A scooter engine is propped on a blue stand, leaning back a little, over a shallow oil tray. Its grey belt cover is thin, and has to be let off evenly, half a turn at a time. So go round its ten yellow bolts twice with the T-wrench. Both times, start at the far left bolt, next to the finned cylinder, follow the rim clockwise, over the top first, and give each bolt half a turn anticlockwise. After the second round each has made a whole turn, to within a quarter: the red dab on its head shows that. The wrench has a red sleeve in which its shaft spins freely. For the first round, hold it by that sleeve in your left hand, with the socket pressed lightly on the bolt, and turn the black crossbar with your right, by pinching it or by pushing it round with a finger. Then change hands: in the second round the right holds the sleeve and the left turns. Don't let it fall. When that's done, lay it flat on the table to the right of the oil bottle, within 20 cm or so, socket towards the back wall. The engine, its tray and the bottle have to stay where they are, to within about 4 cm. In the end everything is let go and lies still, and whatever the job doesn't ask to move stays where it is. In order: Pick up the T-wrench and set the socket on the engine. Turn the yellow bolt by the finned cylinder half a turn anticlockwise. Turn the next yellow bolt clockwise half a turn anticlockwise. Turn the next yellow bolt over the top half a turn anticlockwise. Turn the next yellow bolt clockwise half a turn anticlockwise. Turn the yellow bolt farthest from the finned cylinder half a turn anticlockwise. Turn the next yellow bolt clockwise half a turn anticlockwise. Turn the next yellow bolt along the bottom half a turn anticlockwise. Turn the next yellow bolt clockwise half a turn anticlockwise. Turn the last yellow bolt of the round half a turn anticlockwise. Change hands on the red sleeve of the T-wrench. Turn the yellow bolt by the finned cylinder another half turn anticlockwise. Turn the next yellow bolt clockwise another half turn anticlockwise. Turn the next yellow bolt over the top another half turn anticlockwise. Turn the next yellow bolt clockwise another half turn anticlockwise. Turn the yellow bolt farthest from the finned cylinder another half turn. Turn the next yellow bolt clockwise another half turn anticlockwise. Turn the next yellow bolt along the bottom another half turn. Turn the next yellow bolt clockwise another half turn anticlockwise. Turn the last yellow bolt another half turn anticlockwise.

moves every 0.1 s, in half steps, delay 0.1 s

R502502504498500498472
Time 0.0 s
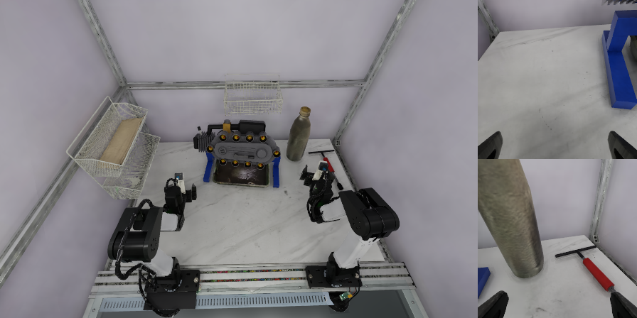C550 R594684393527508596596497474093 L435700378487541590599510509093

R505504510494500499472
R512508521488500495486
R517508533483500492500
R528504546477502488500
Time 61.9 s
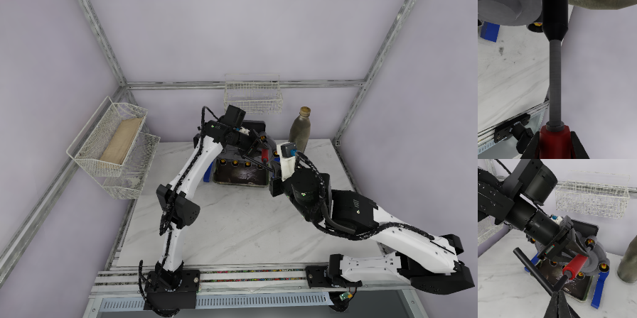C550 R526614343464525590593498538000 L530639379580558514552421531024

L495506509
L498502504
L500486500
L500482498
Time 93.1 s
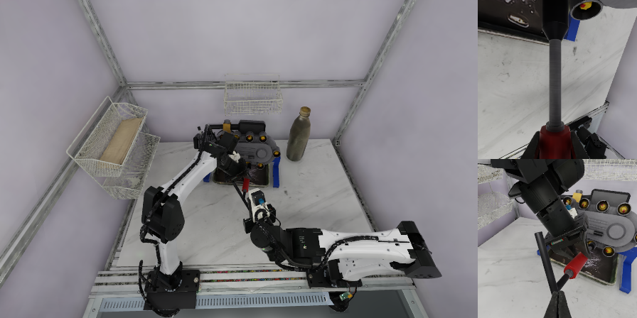C550 R509646329464522590593498538000 L513671367559581507579441516024

L492506503496496502490
L490504503496496502490
L492504501496496502490
L492504501496496502490
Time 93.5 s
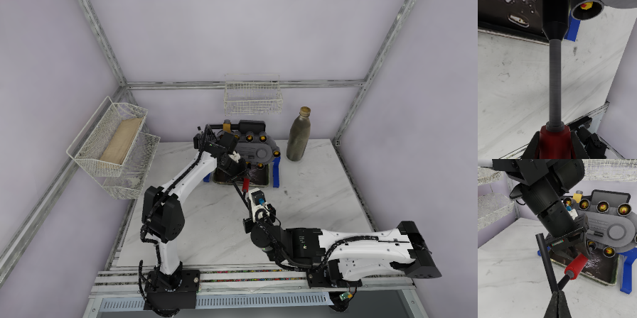C550 R509646329464522591593499538000 L514672367559581506579441516024

R502502500 L492502501
L492502503
L494500503
L496500502
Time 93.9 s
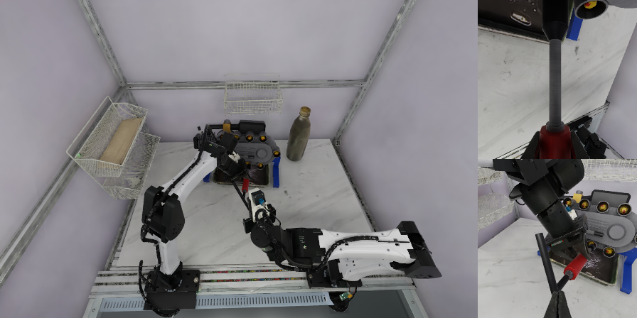C550 R509646329464522591593499538000 L513672366558581506579442517024

hold
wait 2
L497500508502498500490
L495500514
L495502516
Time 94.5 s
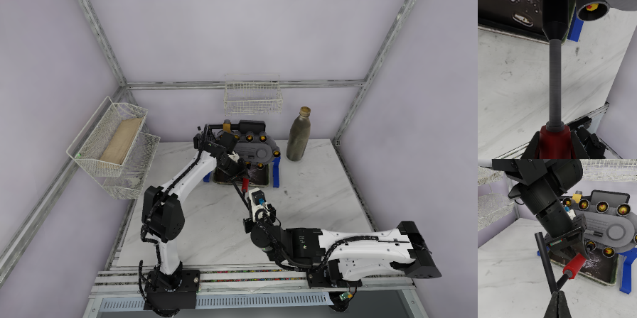C550 R509646330464522591593498537000 L512672367558581506579442518024

L500504518
L501504514500498500490
L503504512
L503502508
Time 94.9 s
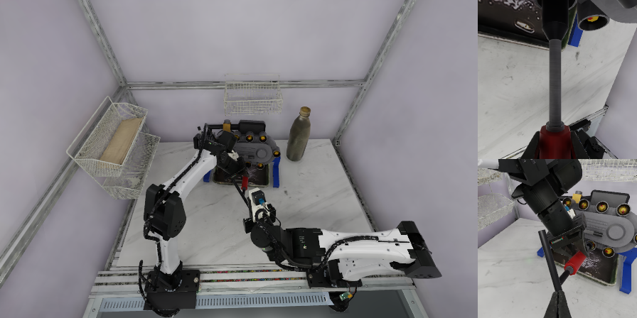C550 R509646330464522591593498537000 L512672370558581507579442519024

L500500504
hold
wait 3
R519498526 L503506514
R537492555 L509512527
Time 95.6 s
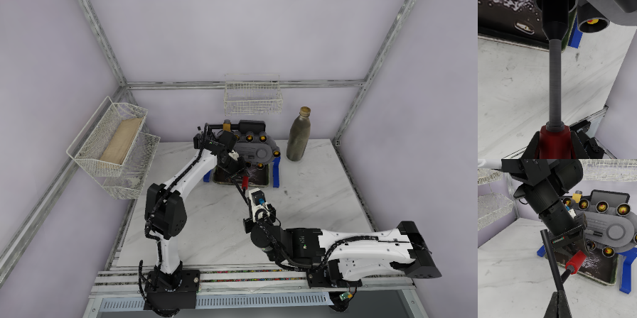C550 R510646330464522591593497537000 L512673370558581507579442520024

R521494576 L509512533504498502490
R487492580500494504500 L505508538510498501490
R452502573500488504500 L503504530510498501490
R438512572498486504500 L502502526510498501490
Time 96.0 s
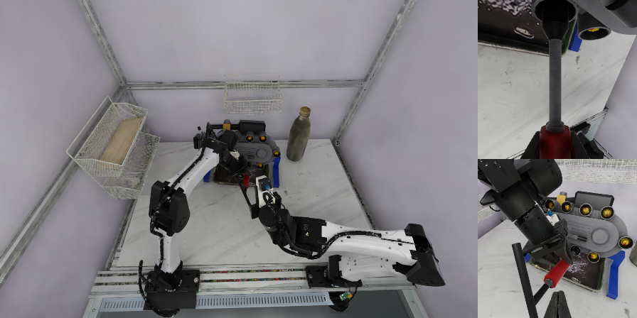C550 R515648344470523593595495532000 L513674372557582506579443521024

R426496547501486506500 L500502526510498499490
R418470526503486512500 L500502526510498499490
R400464503503488516500 L502502526510498499490
R391478492503490516500 L502502526510498499490
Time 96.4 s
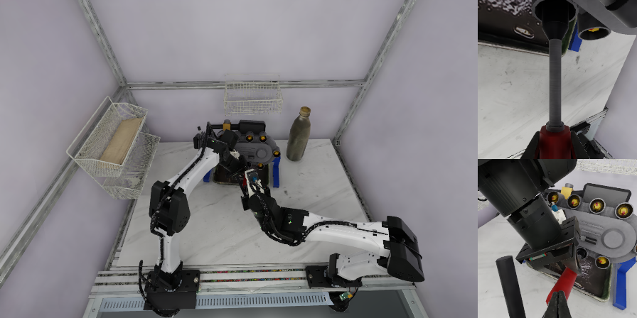C550 R506652351469525592594493534000 L513674372557582506580443520024

R397516477503492512500 L502502526510498499490
R402546465501490512500 L504500526510496499490
R434574456499492510500 L504500526508494499490
R464586457497496508500 L504500524508496499490
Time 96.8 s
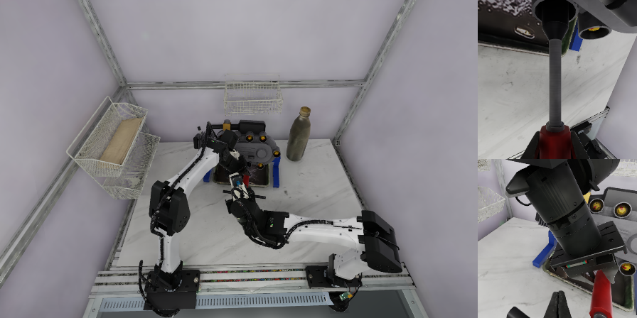C550 R494655348466522592593494536000 L513674372557582506580443519024

R508596459497498506500 L504500524510496499490
R537600460 L504500524510496499490
R566582470 L503498516508498499490
R587548480498504504500 L503498508506498497490
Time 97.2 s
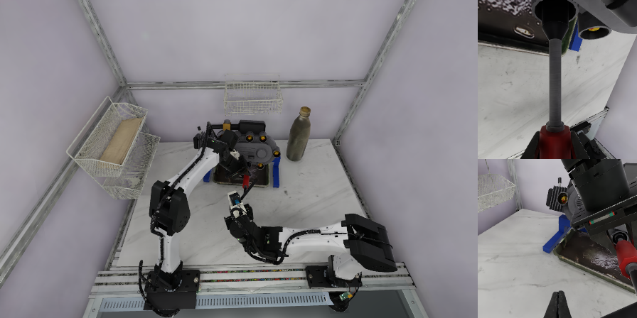C550 R496673338462524589591493540000 L513674372557582506580443520024

R586498496501506510500 L503498508
R575464503501506516500 L501498508506498499490
R547454510503504516500 L499500510506500499490
R531462513501504512500 L499500508508500501490
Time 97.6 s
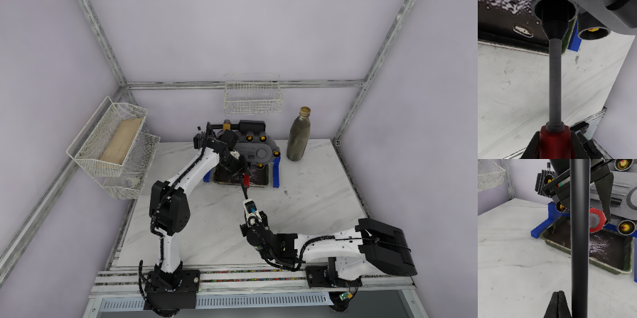C550 R508674336463524590592494539000 L514674372558581506579443522024

R505480491501504506500 L498500504506502501490
R491490471 L498500498506502501490
R497470442 L495496484504504500490
R505446423 L493492472
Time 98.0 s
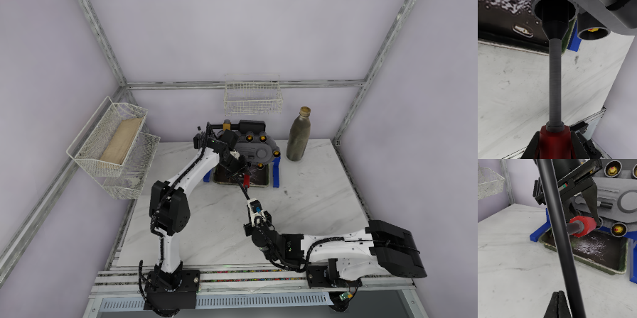C550 R509672333463523590592495539000 L514674372558581506579442522024

R508398451501504506500 L492488461502506500490
R515360485501508508500 L489482451502506500490
R512360517500508504500 L490478453502506502490
R509380527500506498500 L490476453502506502490
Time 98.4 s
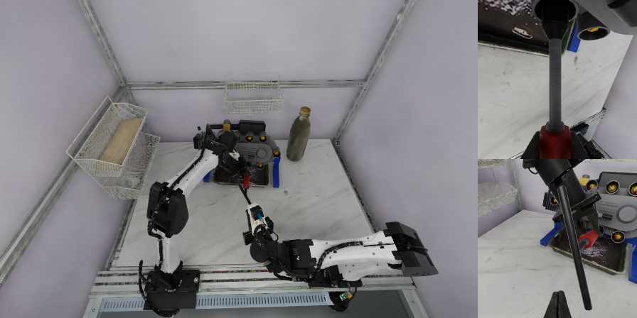C550 R508653326461520590592501539000 L514675372559580508578441520024

R506438522499504492500 L490474455500506504490
R503474510497500490500 L490474455500506502490
R500496500497498492500 L490474457500506502490
R498494500 L490474457498506502490
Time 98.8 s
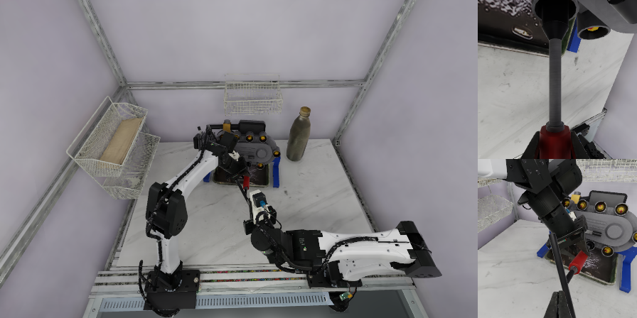C550 R510646328465521591593498536000 L514675372559581509578441520024

R494488501 L490474457498506502490
R492486501 L490474461498506502490
R492486501 L495482468
R494492501 L500494480
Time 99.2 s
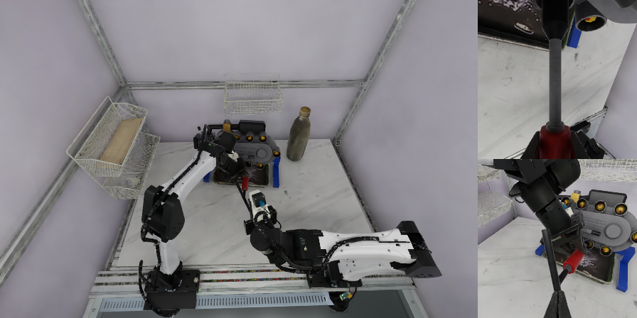C550 R510645328465522591593497537000 L512670368558581510579441518024

L503510488494504501490
L501518492492502501490
L504514496494502501490
L506512497
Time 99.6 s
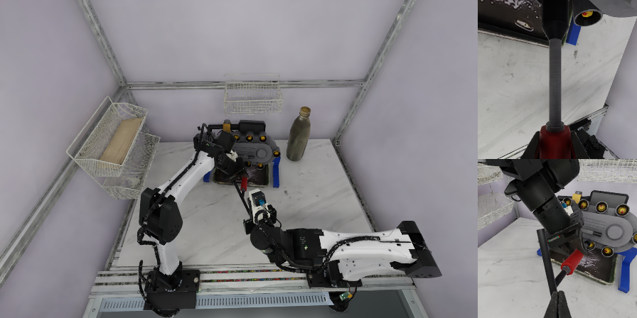C550 R509645328464522591593498537000 L511670367558581509579442518024

L506508499
L506508501
L506508501
L506506501
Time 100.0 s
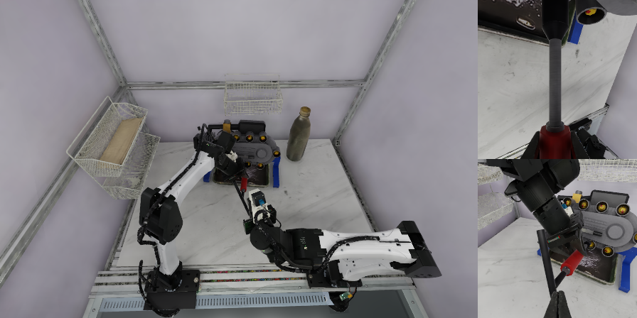C550 R509645328464522591593498537000 L511671367557582508580442518024

L504502502
L504498500
L502496500
L502496502
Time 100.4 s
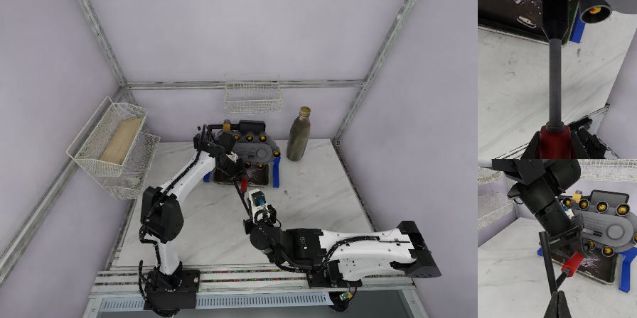C550 R509645328464522591593498537000 L511672367557582507580442519024

L502496502
L502496502
L500496502
L500496502
L500496502
L500496502
R484500503 L495492490502504496490
R470502505 L492488479501510492490
R445502509 L466486477501510488490
R429502511 L441482475501508486490
